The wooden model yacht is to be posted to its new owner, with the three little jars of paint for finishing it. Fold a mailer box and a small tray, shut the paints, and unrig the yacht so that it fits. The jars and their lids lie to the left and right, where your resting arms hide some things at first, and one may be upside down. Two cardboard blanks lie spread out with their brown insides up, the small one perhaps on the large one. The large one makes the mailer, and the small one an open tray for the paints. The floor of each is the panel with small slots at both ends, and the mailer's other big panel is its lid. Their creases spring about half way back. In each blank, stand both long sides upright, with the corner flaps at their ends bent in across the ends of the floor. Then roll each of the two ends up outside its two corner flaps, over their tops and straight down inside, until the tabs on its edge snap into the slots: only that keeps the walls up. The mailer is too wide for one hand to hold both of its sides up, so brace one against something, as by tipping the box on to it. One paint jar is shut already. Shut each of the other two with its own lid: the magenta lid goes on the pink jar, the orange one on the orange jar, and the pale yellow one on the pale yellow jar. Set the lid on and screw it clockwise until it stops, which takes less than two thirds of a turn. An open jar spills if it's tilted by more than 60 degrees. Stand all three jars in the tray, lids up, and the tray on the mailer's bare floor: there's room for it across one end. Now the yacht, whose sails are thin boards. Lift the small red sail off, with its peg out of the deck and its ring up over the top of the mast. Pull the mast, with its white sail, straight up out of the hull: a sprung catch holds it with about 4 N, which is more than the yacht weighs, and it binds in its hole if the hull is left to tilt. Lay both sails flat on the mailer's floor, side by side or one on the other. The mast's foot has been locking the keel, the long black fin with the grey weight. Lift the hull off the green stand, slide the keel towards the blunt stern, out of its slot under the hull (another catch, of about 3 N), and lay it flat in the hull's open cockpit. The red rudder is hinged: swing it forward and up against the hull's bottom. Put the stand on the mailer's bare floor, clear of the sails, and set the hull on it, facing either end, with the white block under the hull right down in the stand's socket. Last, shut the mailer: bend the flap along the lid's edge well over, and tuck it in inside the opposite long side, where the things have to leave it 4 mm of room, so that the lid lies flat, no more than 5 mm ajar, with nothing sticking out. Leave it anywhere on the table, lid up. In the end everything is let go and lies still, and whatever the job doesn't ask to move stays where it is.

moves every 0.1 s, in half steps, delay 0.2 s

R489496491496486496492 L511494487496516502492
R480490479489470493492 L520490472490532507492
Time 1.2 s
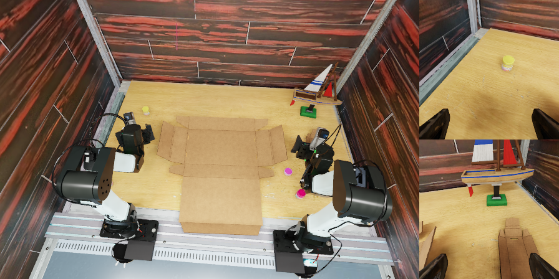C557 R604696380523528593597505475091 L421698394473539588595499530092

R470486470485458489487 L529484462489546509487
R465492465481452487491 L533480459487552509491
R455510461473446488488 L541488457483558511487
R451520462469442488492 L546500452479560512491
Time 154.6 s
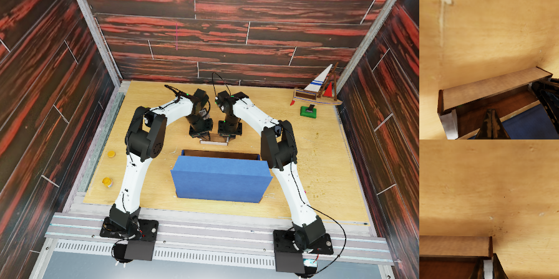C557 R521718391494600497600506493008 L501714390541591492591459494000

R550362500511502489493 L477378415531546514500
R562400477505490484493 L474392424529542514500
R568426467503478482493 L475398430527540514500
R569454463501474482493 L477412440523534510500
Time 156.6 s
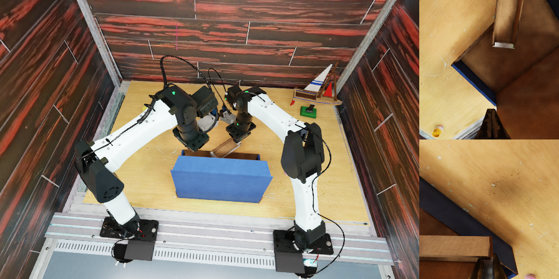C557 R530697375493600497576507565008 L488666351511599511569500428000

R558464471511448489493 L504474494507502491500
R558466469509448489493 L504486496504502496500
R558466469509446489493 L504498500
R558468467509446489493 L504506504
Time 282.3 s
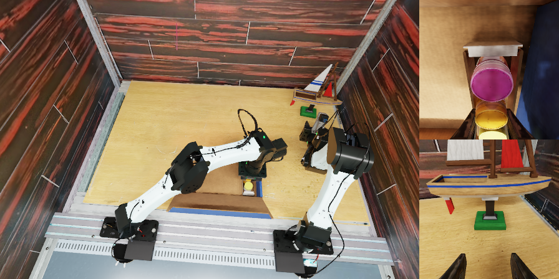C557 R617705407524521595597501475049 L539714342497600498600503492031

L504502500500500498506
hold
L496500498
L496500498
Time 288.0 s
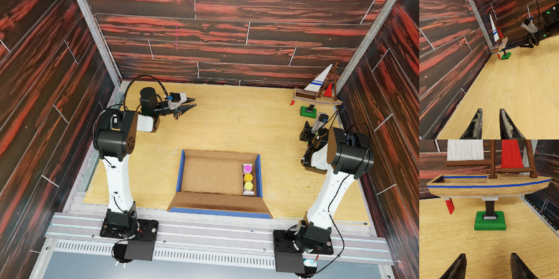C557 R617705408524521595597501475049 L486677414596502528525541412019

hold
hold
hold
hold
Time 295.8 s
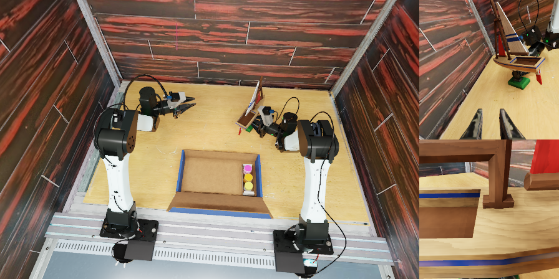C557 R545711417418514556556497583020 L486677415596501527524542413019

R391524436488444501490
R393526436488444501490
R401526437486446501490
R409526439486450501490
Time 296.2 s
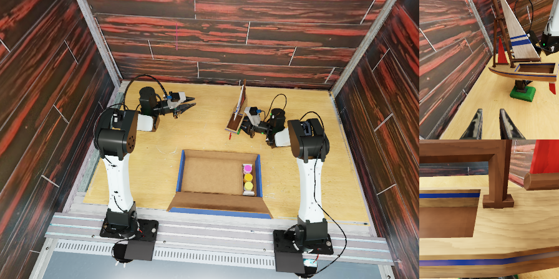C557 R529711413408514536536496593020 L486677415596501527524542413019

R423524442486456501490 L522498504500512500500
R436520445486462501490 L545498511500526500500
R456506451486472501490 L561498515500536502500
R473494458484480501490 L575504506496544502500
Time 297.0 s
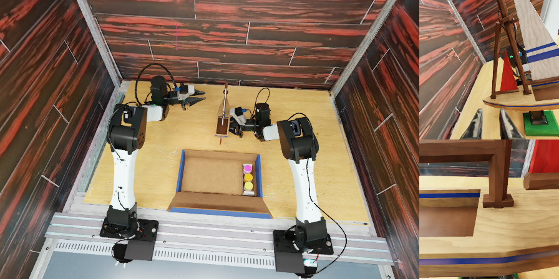C557 R514711409402515513513496599020 L498675421600500507506545411019

R487496465486486503490 L533512481492514503500
R487496465486486503490 L533508485494508500500
R488496469488488503490 L525506488496506500500
R490496475492490503490 L523506492
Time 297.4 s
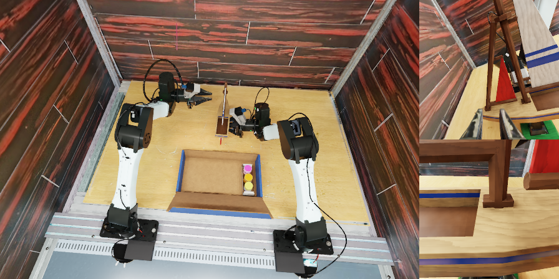C557 R514711408402516512511497599020 L504676420600501496496543410019

R493494485496494502490 L520502496
R497494492 L520500498
R502494500 L524500496
R502494504 L524504496
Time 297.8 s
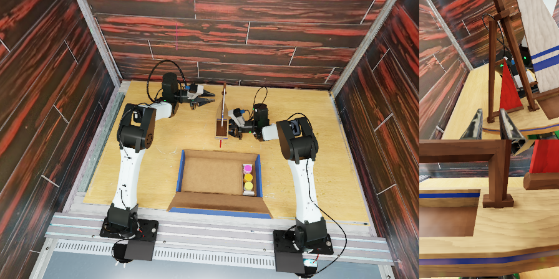C557 R512711404401515506506502600020 L507676419600501494494542410019

R502494506 L522506498
R502494506 L514506499
R502496506 L508506501
R502496506 L506504500
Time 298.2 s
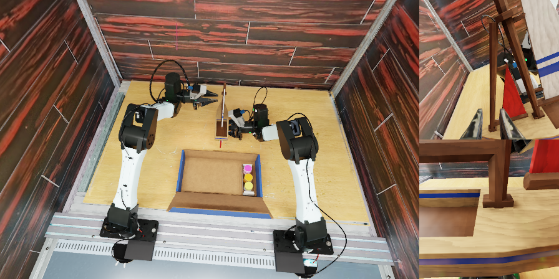C557 R512711403401515505506502600020 L510676419600501493494543410019

R502496506 L506504500
R502496506 L506504500
R502496506 L504504500
R502496506 L504504500
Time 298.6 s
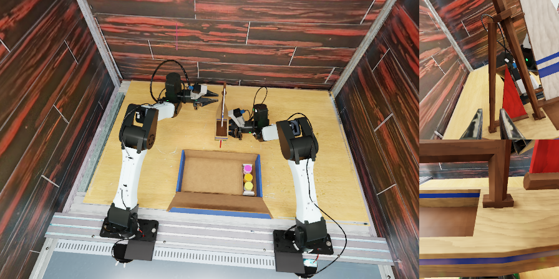C557 R512711403401515505506503600020 L510676419600501494494543410019

R502496506
R502496506
R502496506
R502496504
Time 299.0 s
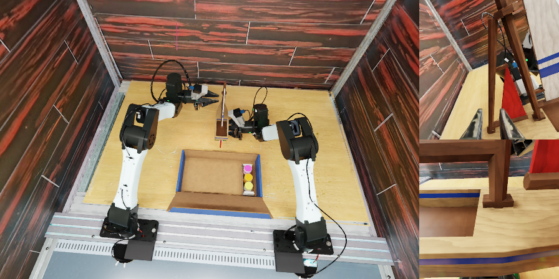C557 R512711403401515505506503600020 L511677419600501494494541409019

R500496504
R500496504
R500496504
R500498504
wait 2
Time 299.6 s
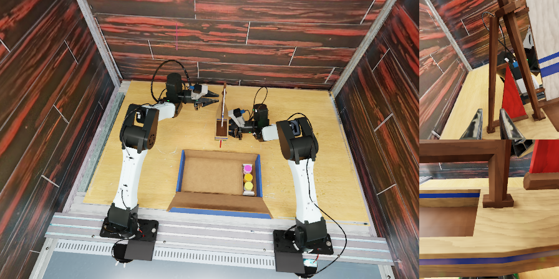C557 R512711403401515506506502600020 L511677419600501494494541409019

hold
L504494498
L510490497502498498500
L510490497
L508490497
L502492498
L498494500
L504496500
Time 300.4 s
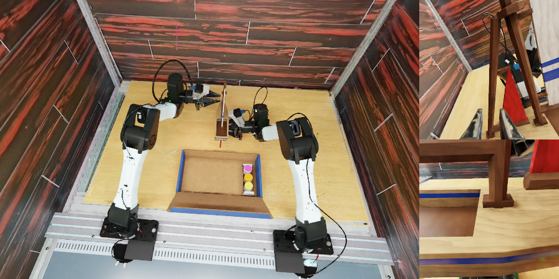C557 R512711404401515506506502600020 L512676419600501494494541409019

L510496497
L516498497
L520498496
L516498497
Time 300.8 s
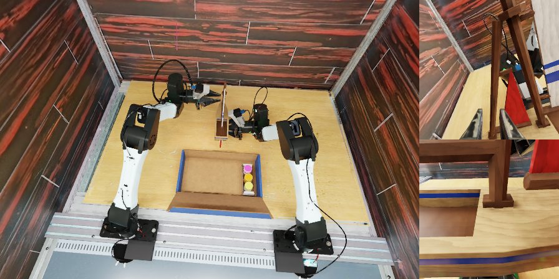C557 R512711404401515506506502600020 L513676419600500495495542409019

L516498501
L516498503
L512500503
L508504501
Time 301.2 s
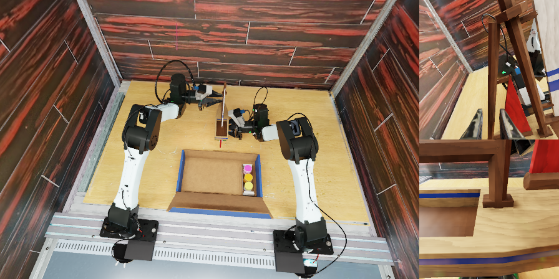C557 R512711404401515506506502600020 L515675418600500494495542409019

L504508502
L502508504
L502508504
L502510500498500502492
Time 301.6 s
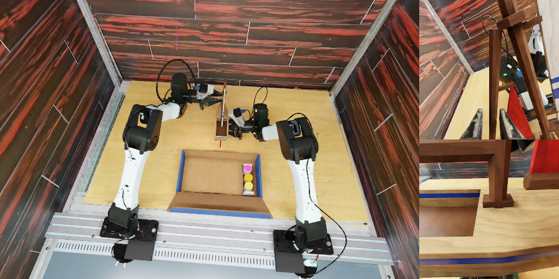C557 R512710404401515506506502600020 L517675418600500495495543410019

L502510496498500502492
L502506496500500500485
L502504494500502500488
L500504496502502500494
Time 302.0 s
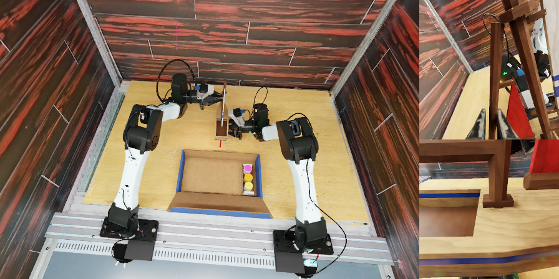C557 R512710404401515506506502600020 L517675418600500495495542409010

L500506494502502500494
L500504496502502500494
L500506496
L500504496
L500504496
L500506496
L500504496
L500504498
L500504498
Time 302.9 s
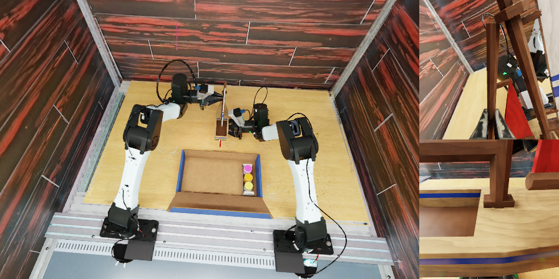C557 R512710404401515506506502600020 L517675418600500495495542410007

L500504498
L500504498
hold
hold
hold
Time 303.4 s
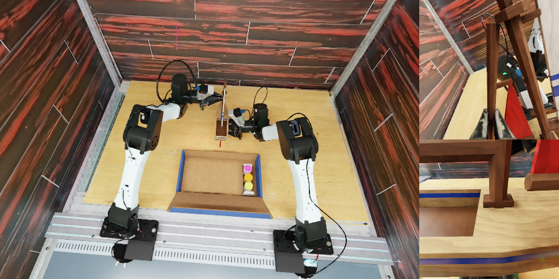C557 R512710404401515506506502600020 L517676418600500495495543410007

L500496500
L500490500
L500482500
L500476500
L500458500
L500440498
L500422498
L498404496
L498388496
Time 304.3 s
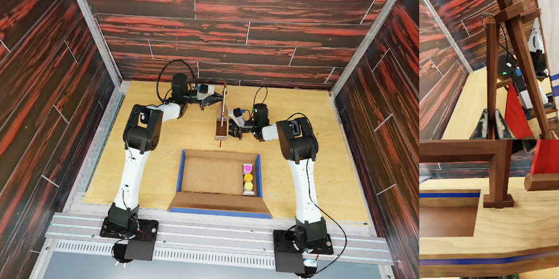C557 R512711404401515506506502600020 L517676418600501495495541409007

L498376494508500497494
L472372496510500499494
L446374496512500501494
L426380498512500503494
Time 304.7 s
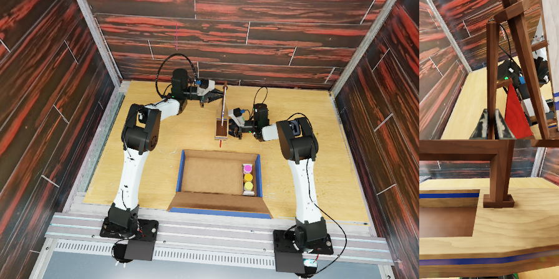C557 R512710404401515506506502600020 L517670418600502495494538408007

L433374495515496513494
L451366490516496523494
L476370476514498527494
L487410437509498535494
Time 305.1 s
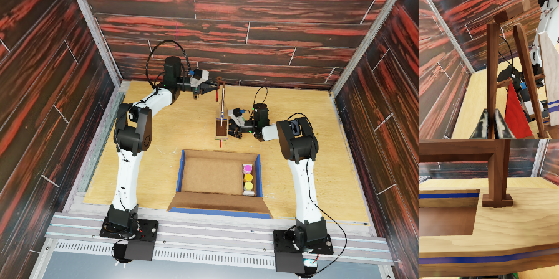C557 R512710404401515506506502600020 L509658420600506495493541409007

L491464408498496546494
L493516412485494545494
L492526402485494545494
L486504397495494540494
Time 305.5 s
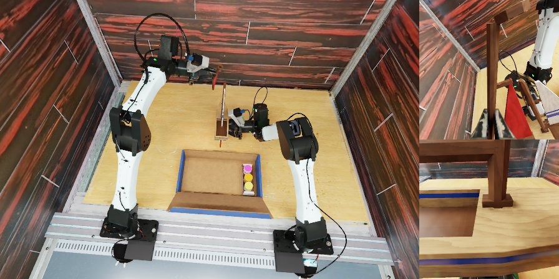C557 R512710404401515506506502600020 L508644415598520497488548413007

L484486397503494538494
L486478399509496535494
L488484403509496537494
L487498411505494536494
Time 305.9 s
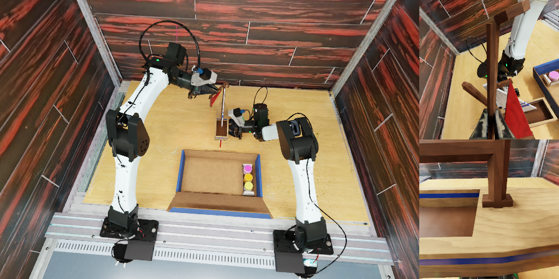C557 R512710404401515506506502600020 L509651401591541496479537410007

L487508415503492538494
L486512417503492538494
L484508423505492536494
L484510425505492536494
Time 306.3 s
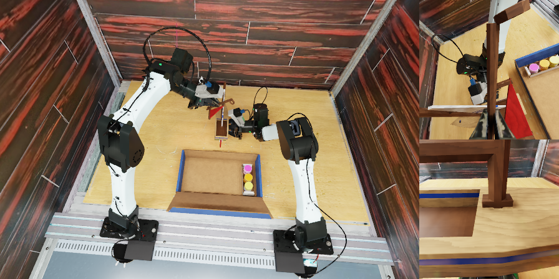C557 R512710404401515506506502600020 L509655387582558496472533410007

L482516425505490536494
L483516431503488534494
R500494498 L483522433503486536494
R500486500 L483524437505486536494
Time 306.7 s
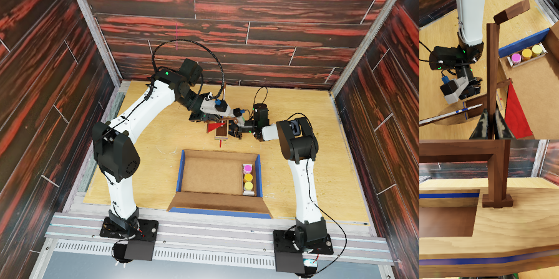C557 R512710404401515506506502600020 L510662375569572495465528410007

R500480500 L481526439505486534494
R500474500 L481528439505486534494
R500466500 L482528443505484534494
R500460500 L482524447504484532494
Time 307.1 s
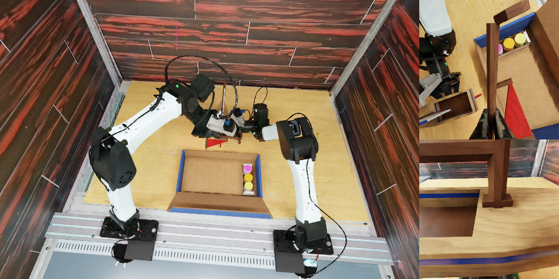C557 R512711404401515506506502600020 L510670363553585495460520410007

R500452500 L482526445504484532494
R500450500 L482528443505484534494
R500452500 L482526445504484532494
R500454498 L482534455505484534494
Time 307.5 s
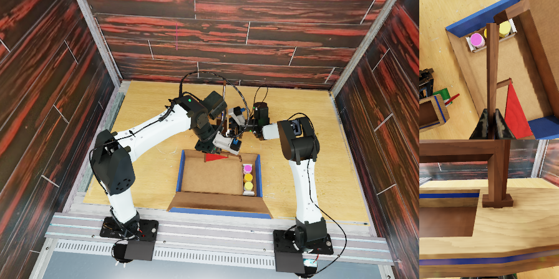C557 R512708404401515506506502600020 L509680353536593496458512410007

R500454498 L479542467505482534494
R500454498 L480546475505482534494
R500462498 L481550485502484532494
R500470498 L482544495502486528494
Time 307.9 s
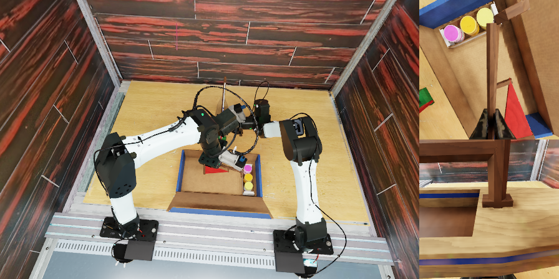C557 R512704404401515506506502600020 L509687344521598498458507409007

R500478500 L482532503502488522494
R500480500 L484522505501488518494
R500480500 L486516503501490514494
R500480500 L490510501503492512494
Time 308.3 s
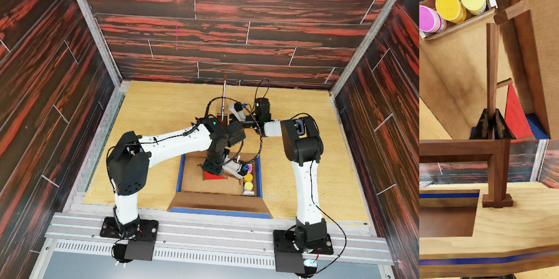C557 R512702404401515506506503600020 L508696343507600498460502408007

R500482500 L492506501503492510494
R500490500 L492506501503492510494
L492506501501492510494
R500504500 L492504503501492508494
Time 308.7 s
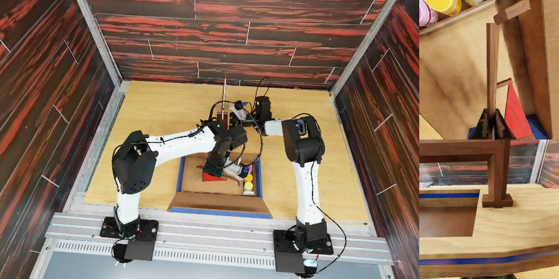C557 R512699404401515506506502600020 L508699343502600499461500408007

R500504500 L494496502502494506494
R500504500 L494490502502494504494
R500504500 L496486502502494502494
L496486502502494502494
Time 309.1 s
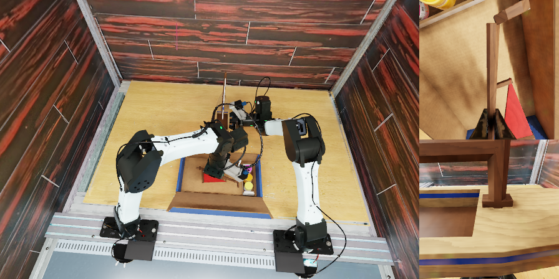C557 R512699404401515506506502600020 L507702343499600498462498408007

L496486502502494502494
L496486502502494502494
L496486502
L498486502
L500490500
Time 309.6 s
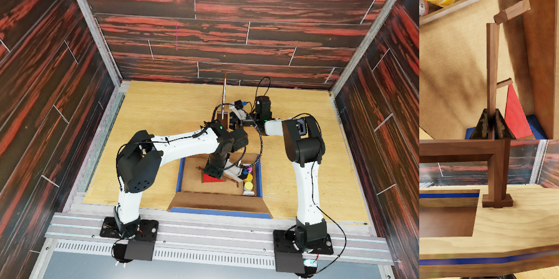C557 R512699404401515506506502600020 L507702343498600499463498407007

L500492500
L500494500
L502496500
L502496500
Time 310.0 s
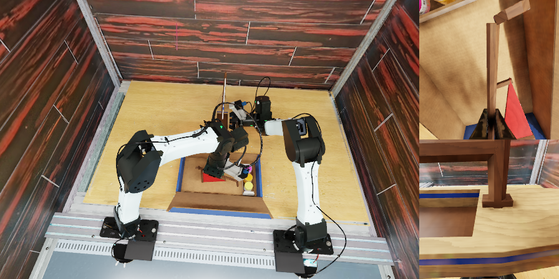C557 R512699404401515506506502600020 L507701343497600499464498407007

L502496502
L502496502
L502496502
L502496502
L502496502
L502496502
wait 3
L500514498
L498534498
L496558496
L494578494
L496586496
L500590500
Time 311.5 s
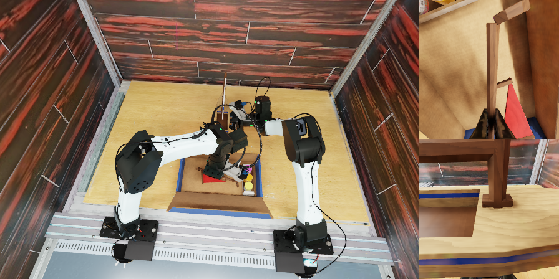C557 R512699404401515506506502600020 L507704343498600500464499407007

L502580500
L500572498
L496560496
L494554494
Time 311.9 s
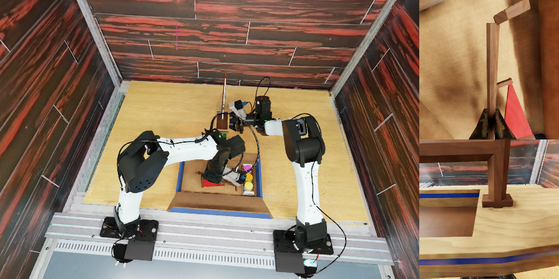C557 R512699404401515506506502600020 L507712343499600501464500407007

L489548493496500506494
L487544491494500506494
L485538491495500508494
L485536491495500508494
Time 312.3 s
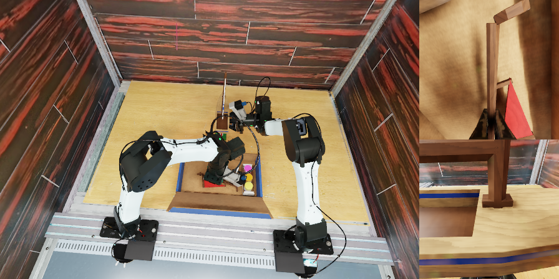C557 R512699404401515506506502600020 L508715343501600502464502407007

L483536489495500508514
L483536489495500508506
L485530491495500508500
L492518495496500506500
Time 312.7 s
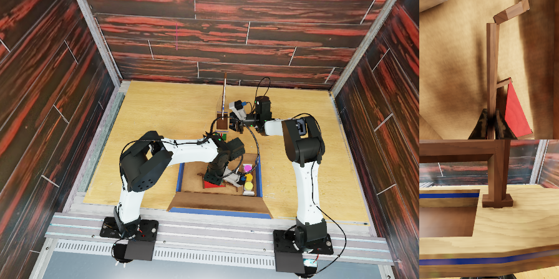C557 R512699404401515506506502600020 L507717343501600501464502407012

L498506498
hold
hold
hold
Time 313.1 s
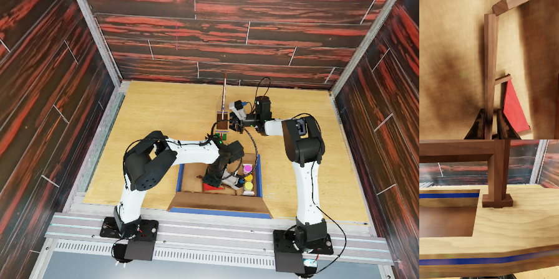C557 R512699404401515506506502600020 L506720342498600499464499407013

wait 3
L502478500
L502456500
L502408504500500496500
L503366508499500492500
L500352526498498476500
L493358539493496462500
L482388548486494455500
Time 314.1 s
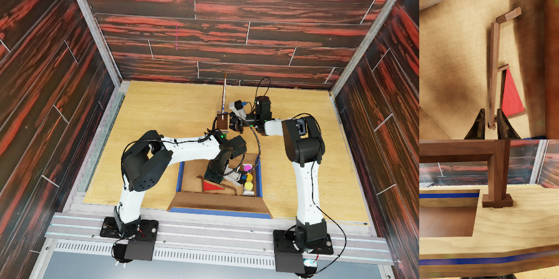C557 R512699404401515506506502600020 L508710343500600500464500407013

L486410551484496451500
L498418548486500447500
L510414547487502441500
L516406551491502436500
